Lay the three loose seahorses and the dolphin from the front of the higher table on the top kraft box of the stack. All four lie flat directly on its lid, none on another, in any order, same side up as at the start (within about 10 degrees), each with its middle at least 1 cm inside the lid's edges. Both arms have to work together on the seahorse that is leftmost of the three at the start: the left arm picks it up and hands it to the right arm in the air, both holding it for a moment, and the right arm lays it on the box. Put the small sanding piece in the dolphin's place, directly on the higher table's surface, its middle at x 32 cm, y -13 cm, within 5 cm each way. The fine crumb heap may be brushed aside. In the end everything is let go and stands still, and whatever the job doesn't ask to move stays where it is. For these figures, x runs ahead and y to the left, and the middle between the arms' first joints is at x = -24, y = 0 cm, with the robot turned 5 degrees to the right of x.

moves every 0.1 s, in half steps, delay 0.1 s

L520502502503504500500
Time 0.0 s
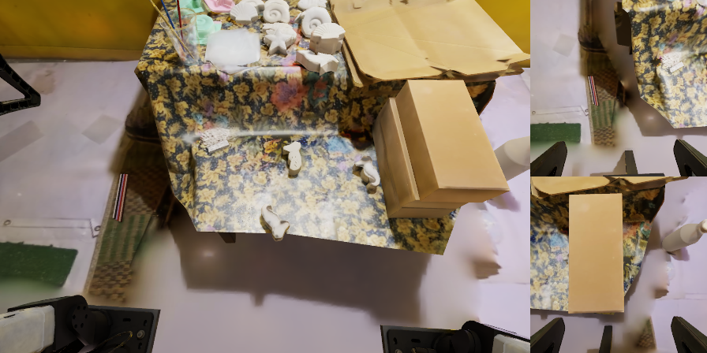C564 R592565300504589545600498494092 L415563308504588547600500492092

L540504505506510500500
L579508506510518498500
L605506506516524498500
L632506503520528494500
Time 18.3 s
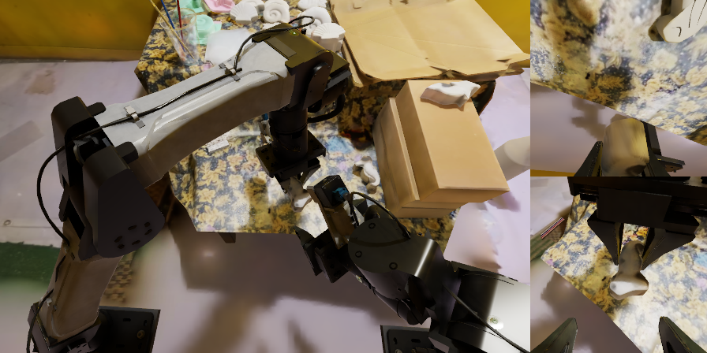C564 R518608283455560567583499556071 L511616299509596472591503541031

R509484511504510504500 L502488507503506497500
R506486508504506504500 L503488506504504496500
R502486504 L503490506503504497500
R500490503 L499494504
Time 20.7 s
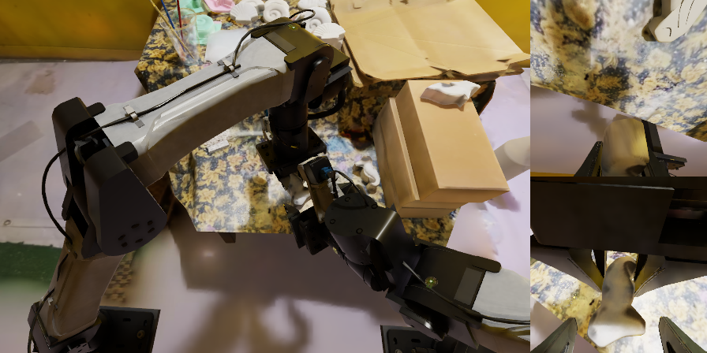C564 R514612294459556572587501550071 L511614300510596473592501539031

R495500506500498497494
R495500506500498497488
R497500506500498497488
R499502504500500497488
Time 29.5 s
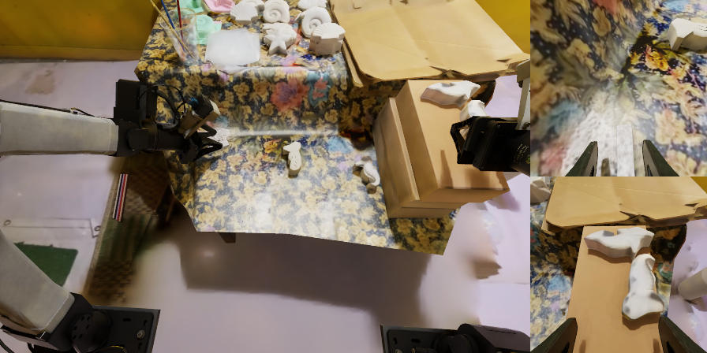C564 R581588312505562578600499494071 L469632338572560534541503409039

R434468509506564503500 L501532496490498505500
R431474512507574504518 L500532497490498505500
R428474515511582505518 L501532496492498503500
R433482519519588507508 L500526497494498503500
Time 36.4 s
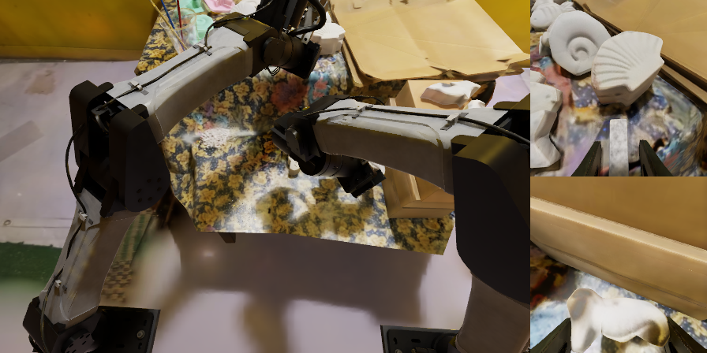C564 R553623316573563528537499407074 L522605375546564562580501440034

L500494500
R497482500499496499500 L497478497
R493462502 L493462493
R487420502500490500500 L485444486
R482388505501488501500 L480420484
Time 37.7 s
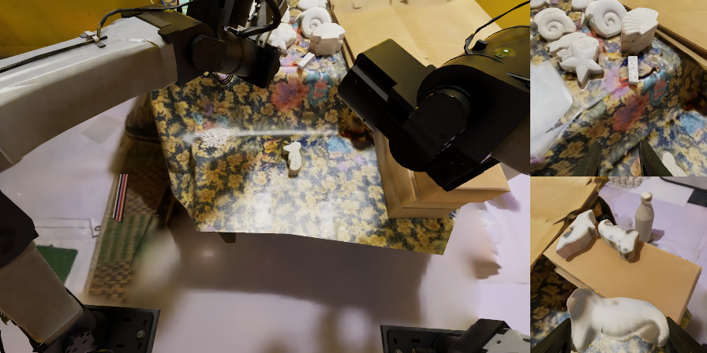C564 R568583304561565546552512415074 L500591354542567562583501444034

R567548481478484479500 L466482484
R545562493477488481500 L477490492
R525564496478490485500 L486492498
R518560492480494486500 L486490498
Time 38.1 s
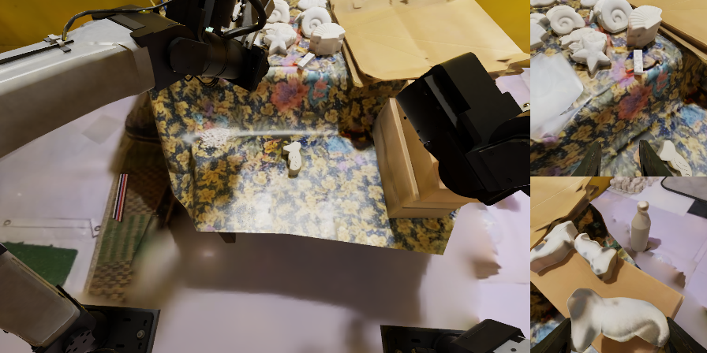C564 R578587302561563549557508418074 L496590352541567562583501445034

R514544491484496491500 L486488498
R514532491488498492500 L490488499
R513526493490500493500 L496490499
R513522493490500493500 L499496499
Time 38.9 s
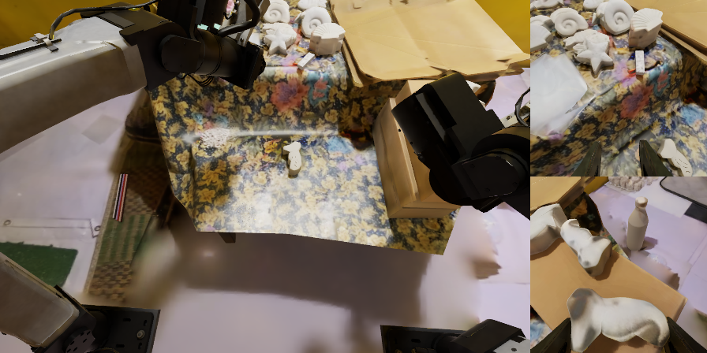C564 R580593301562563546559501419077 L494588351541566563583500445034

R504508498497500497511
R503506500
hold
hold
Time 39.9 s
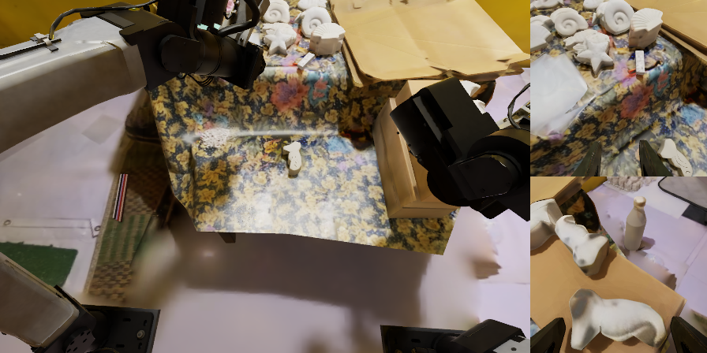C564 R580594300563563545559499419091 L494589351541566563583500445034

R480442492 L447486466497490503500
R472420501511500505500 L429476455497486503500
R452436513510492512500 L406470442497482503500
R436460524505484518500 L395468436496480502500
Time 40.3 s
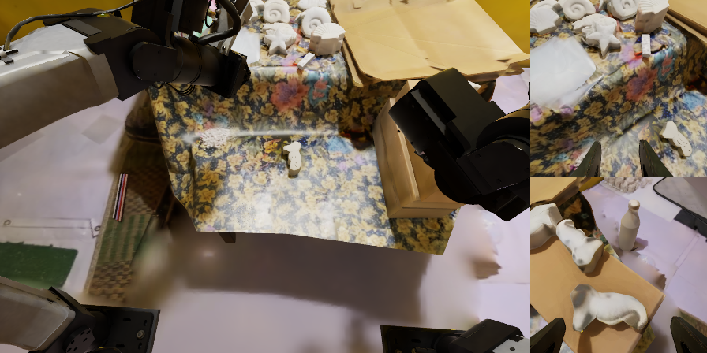C564 R579587298564564543560493420091 L485587344538569562585500447034

R404506541491466524500 L396474441494478503500
R377542552478450532500 L409478450496478502500
R356568559466434534494 L435490466497484503500
R347580557456424532494 L450500477496486504500
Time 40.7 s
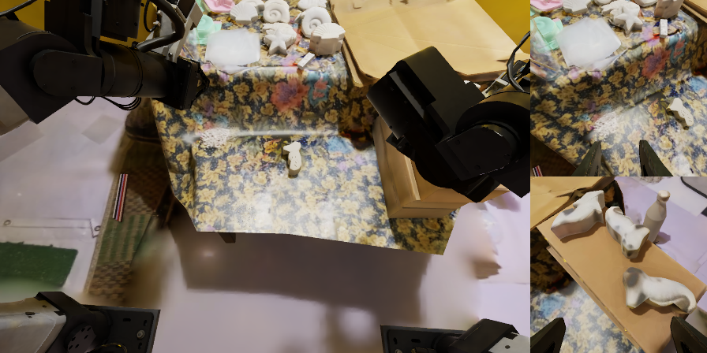C564 R566590305550571550572499430090 L469582333532570563589500454034

R340586555450418530488 L471506489496490504500
R333586554448416528488 L483508498497492503500
R329584553448414526488 L492506503499494501500
R327580552450414524488 L492506503499494501500
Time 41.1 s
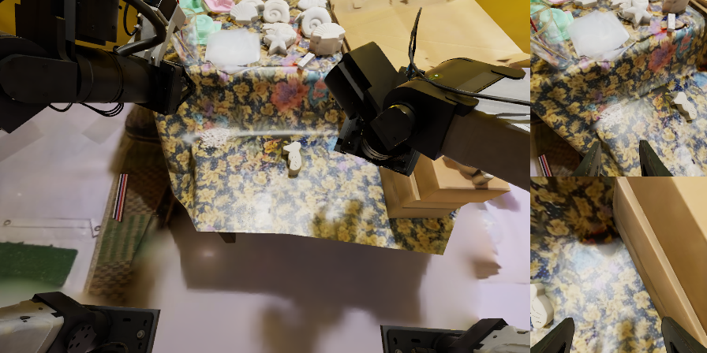C564 R545606316524587542592494460074 L465581331530571563590500457034

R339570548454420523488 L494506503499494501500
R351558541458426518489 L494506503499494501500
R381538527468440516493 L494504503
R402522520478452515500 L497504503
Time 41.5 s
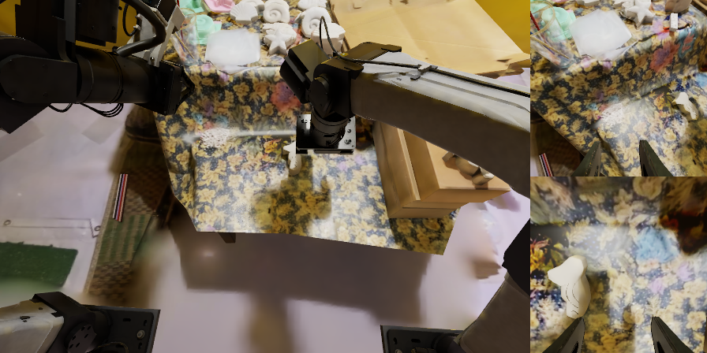C564 R525621325508597523600493496057 L464581331529571564591501458034

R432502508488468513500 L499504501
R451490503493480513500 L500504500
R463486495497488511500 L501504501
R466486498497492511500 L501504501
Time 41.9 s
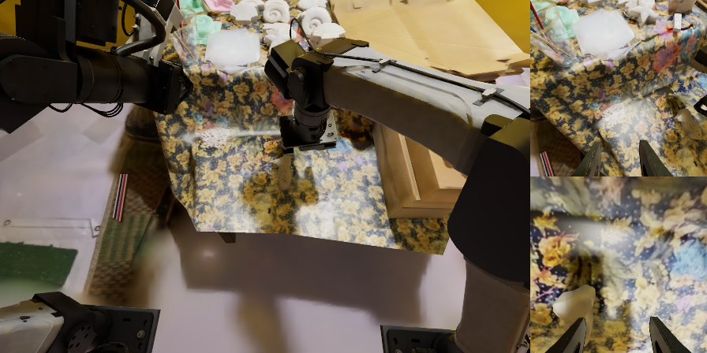C564 R519624327504599517599495510055 L464581331528571564591501460034

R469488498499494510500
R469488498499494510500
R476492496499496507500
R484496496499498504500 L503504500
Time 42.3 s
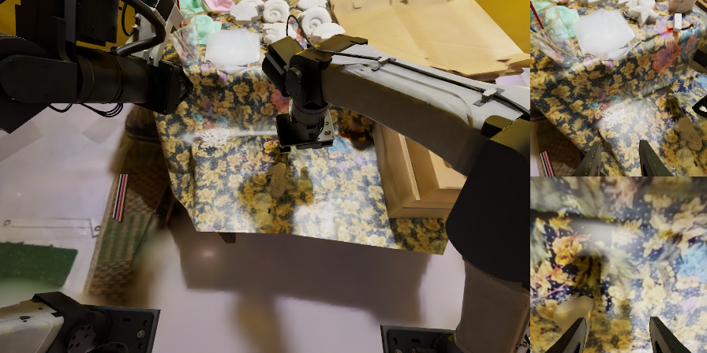C564 R516623327500599517599498513055 L464581331528571564591501460034

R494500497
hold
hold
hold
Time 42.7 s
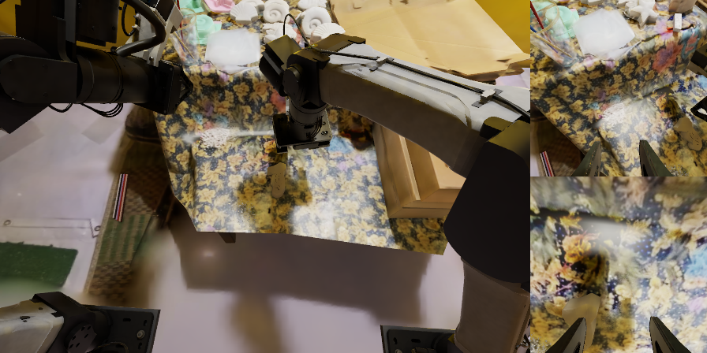C564 R514623326499599516599499514055 L464582331528572564591501460034

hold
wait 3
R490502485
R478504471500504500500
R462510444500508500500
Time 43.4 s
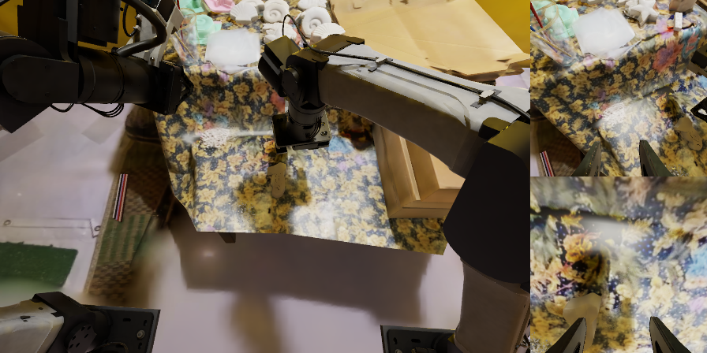C564 R513623326498599516599499514055 L464582331528572564591501460034

R454514423500514500500
R464508427501516499500
R474492446504518501500
R495490476509516503500
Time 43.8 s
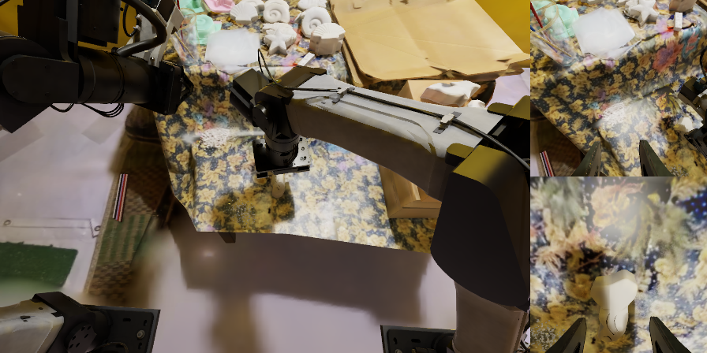C564 R504628314500599512599498514055 L464582331528572564591501460034

R508498494509514503500
R516508498507510501500
R516512498506508500500
R516516498506506500500
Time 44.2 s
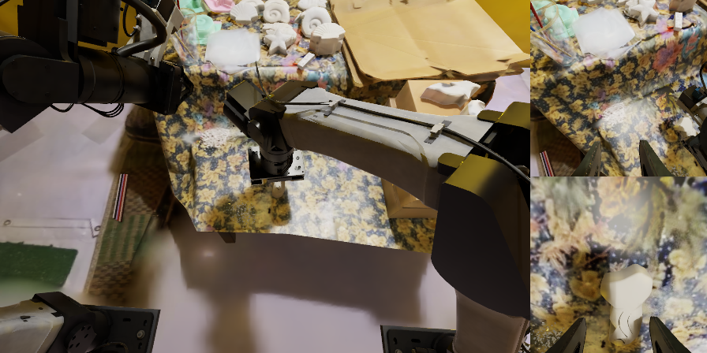C564 R503631312499599514600499510055 L464582331528572564591501460034

R516518498504506498500
R517520497503506497500
R517522497503506497500
R517520497503504497500
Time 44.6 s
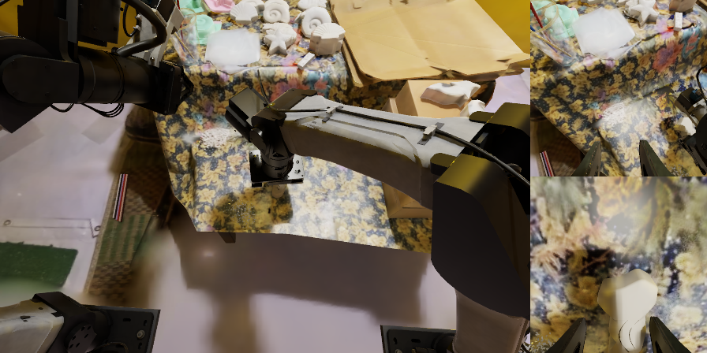C564 R502634313498599515600501509055 L464582331528572564591501460034

R518516495501504496500
R518510495501504496500
R515508495501504496500
R518508495501504496494
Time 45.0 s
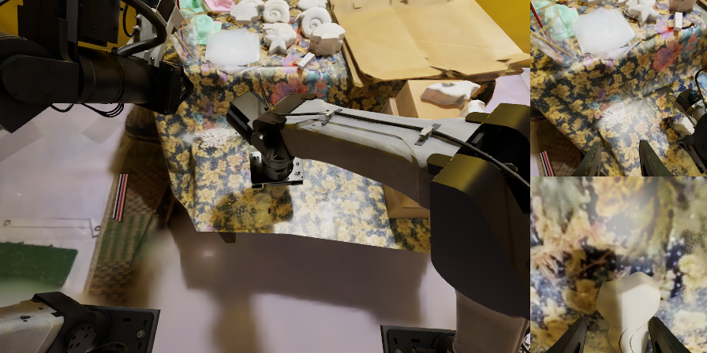C564 R502635313498599516600501509055 L464582331528572564591501460034

R517508497501504496494
R514504497500504497488
R507498501501504499488
R504496501503502500488
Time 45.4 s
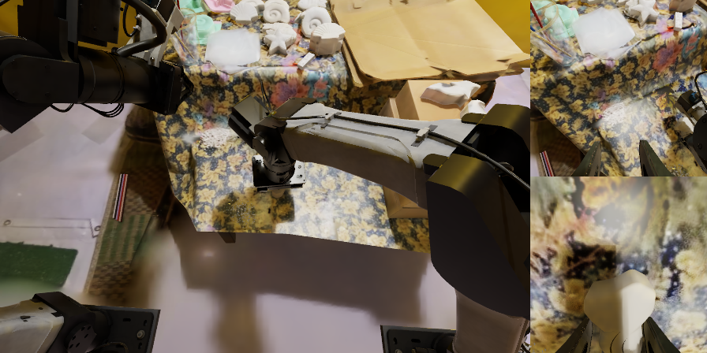C564 R504637312500599515600499508042 L464582331528572564591501460034

R503496503501502501488
R501480501501500501488
R499462501501500501488
R496440502501500501494
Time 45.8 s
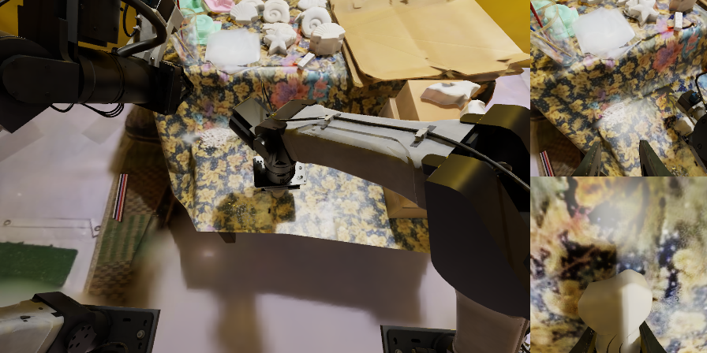C564 R505637311501599515600498507031 L464582331528572564591501460034

R490416510504500504494
R481410520510500510494
R478414523512500511504
R482436519510500510500
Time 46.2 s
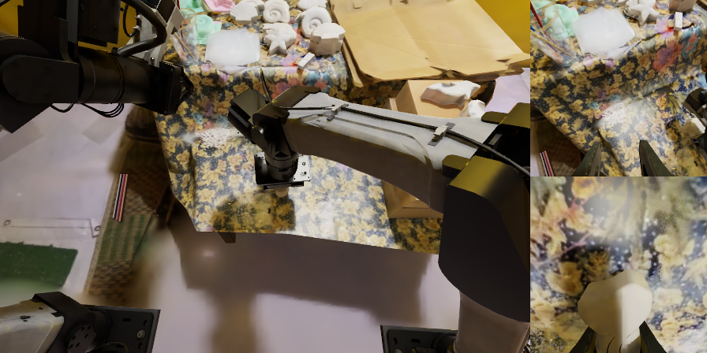C564 R506630310504599512600496507031 L464582331528572564591501460034

R485456516509500508500
R488468513507500507500
R488468513507500507500
R488468513507500507500
R488468513507500507500
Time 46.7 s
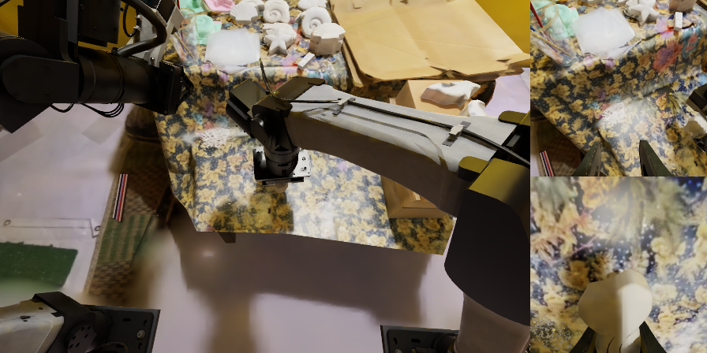C564 R506628310503599513600496507031 L464582331528572564591501460034

R489470512506500505500
R493478507
R497492503
hold
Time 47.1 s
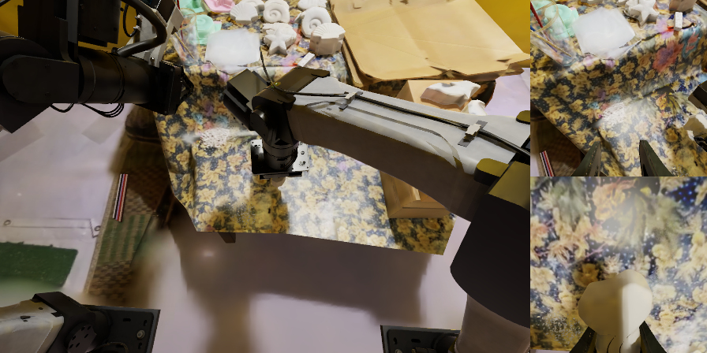C564 R504624312500599516600499507031 L464582331528572564591501460034

hold
hold
R518492501
R535480503500502500500
R570456508500506500500
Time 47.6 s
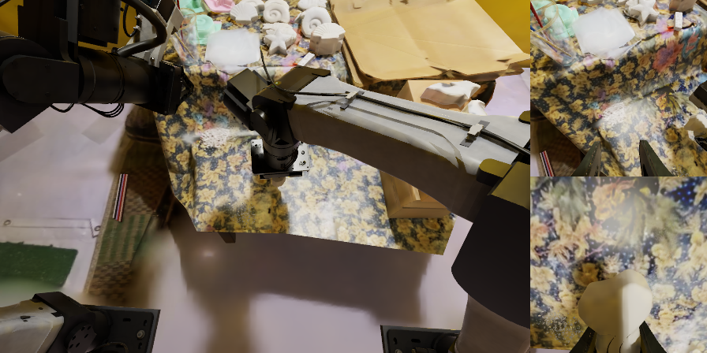C564 R505623312500599517600499506031 L464582331528572564591501460034

R602442511499508499500
R630434510496508499500
R642432510494506497500
R645432507494504497500
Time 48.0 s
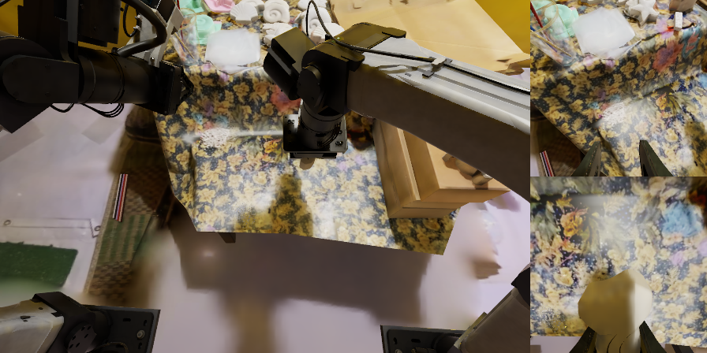C564 R521609316501598519600500497031 L464582331528572564591501460034

R639432510494504500500
R633428513496502502500
R629420520499502504500
R629426523502500504500
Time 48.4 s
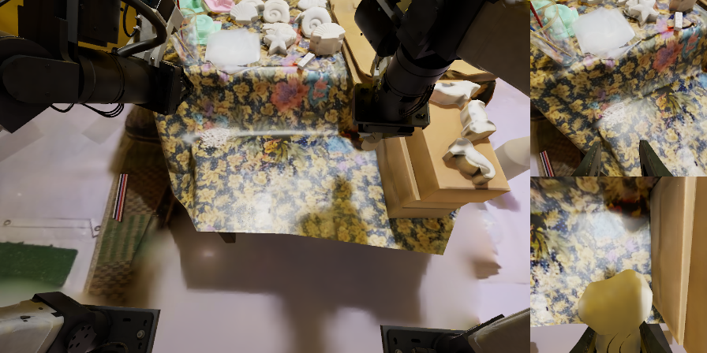C564 R548596318505599515599497487031 L464582331528572564591501460034

R631438522503498506500
R608474517502496504500
R584502513499492504500
R538532506496490504500
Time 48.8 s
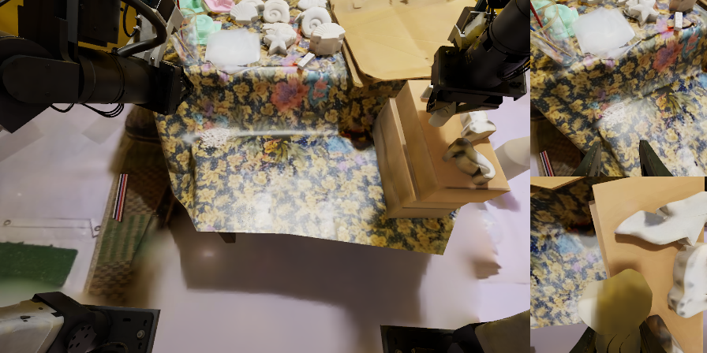C564 R571586321506598517598497479031 L464582331528572564591501460034

R509550505497488506500
R493562496493490504500
R493560490492492506500
R494542489493492504500
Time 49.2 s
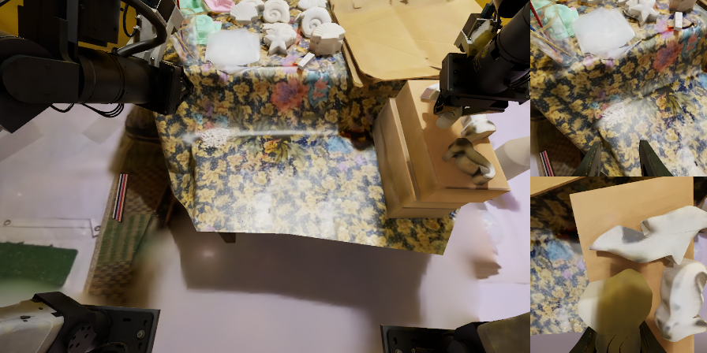C564 R575591323506598518598497481031 L464582331528572564591501460034

R494526489493494504500
R494518492495494506500
R494518492495494506500
R496518493495494506500
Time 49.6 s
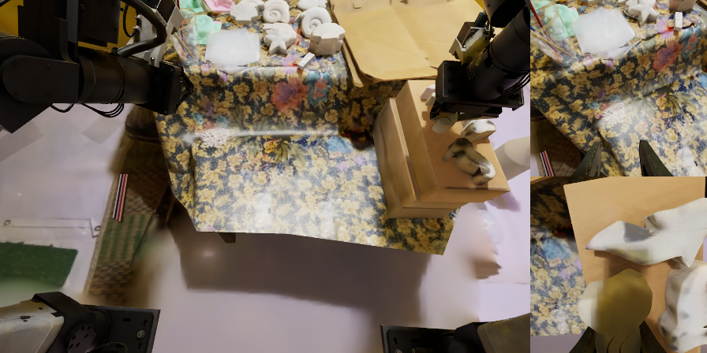C564 R575593322506598518598497482031 L464582331528572564591501460034

R496520493495496506500
R496516496496496504524
R496512496497498503524
R497508497499498501514
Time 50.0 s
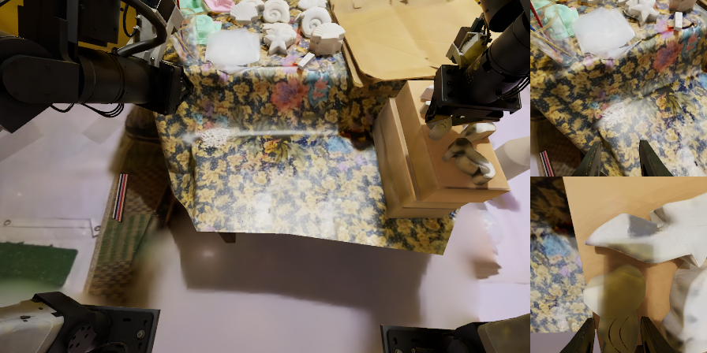C564 R574595322504599516599499484047 L464582331528572564591501460034

R499506499
hold
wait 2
R500482500
R501466499
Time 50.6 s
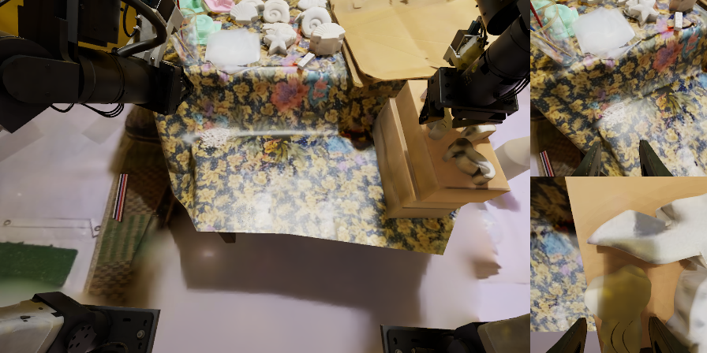C564 R574595321503599516599500485054 L464582331528572564591501460034

R502442504
R502426516
R502426513513500498500
R502436507517500497500
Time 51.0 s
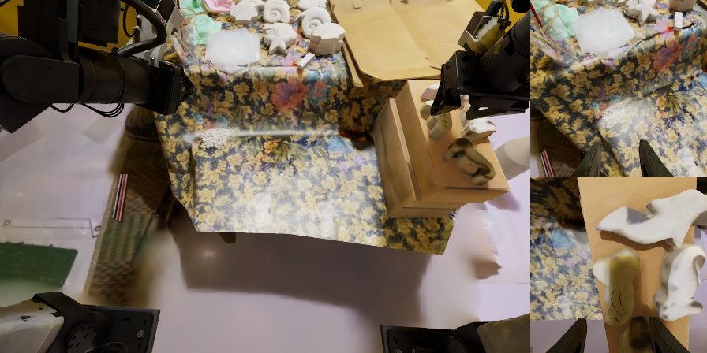C564 R574586320503599517599500485054 L464582331528572564591501460034

R501430493531500493500
R501406479546500492500
R502406472548502490500
R502432472534502491500
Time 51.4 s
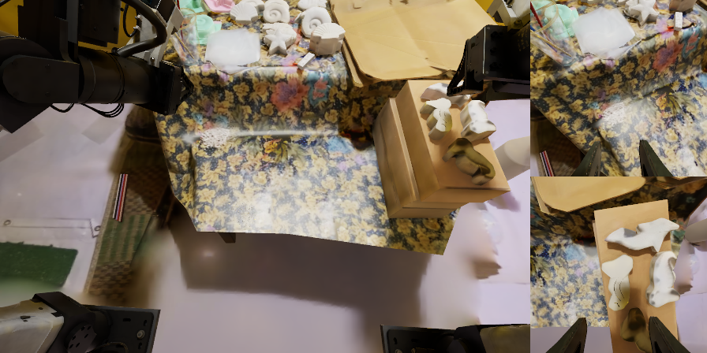C564 R574573319504593536599502485054 L464582331528572564591501460034

R501478487513502493500
R503508500498502493500
R500516506496502496500
R499512507
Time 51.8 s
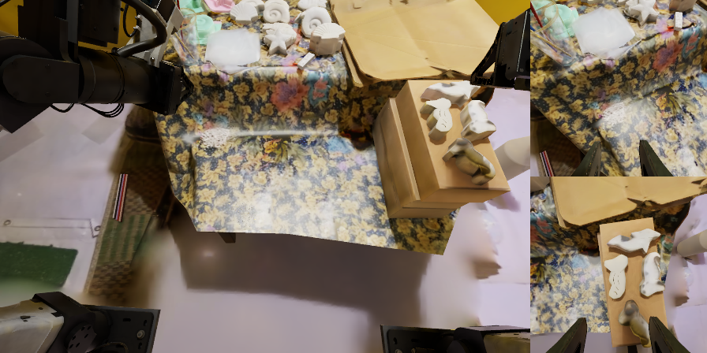C564 R575566315505588547599502485054 L464582331528572564591501460034

R497512506
R499510504
R500510506
R500510506
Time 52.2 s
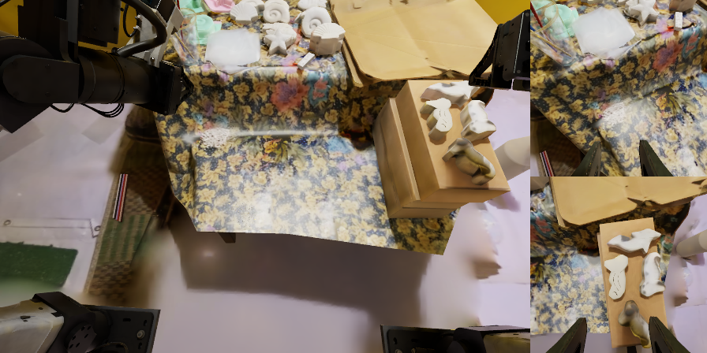C564 R575566315506588546599501485054 L464582331528572564591501460034

R500508506
R499508504
hold
hold
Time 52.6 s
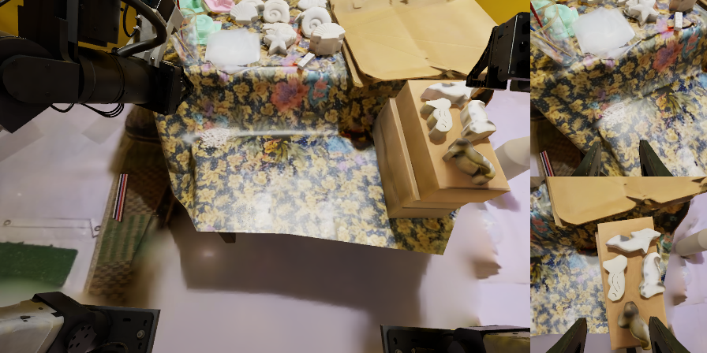C564 R575568316507589545599500485054 L464582331528572564591501460034

hold
hold
hold
hold
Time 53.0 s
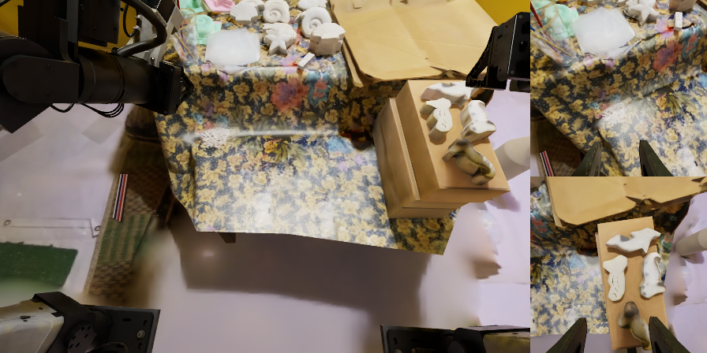C564 R575568316507589545599500484054 L464582331528572564591501460034

hold
hold
hold
hold
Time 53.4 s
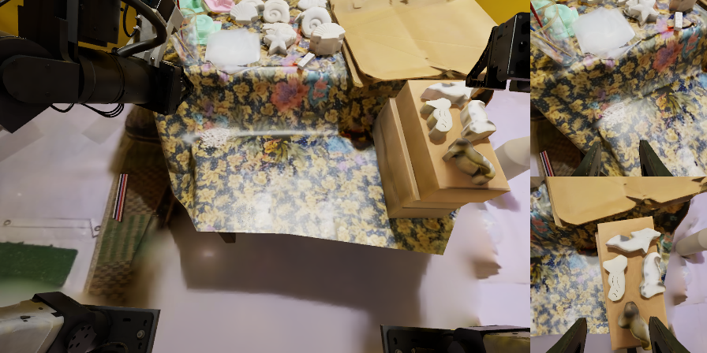C564 R575568316507589545599500484054 L464582331528572564591501460034

hold
hold
hold
hold
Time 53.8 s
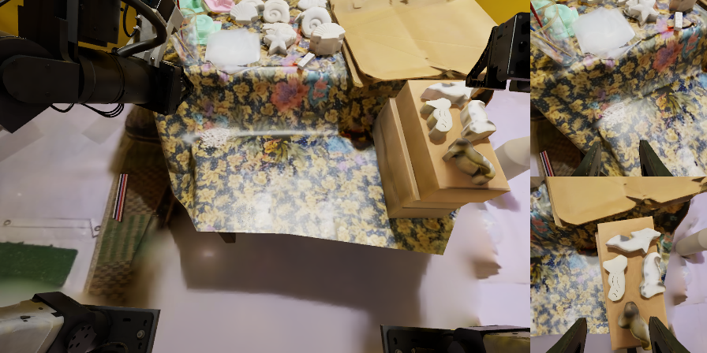C564 R575568316507589545599500484054 L464582331528572564591501460034

done
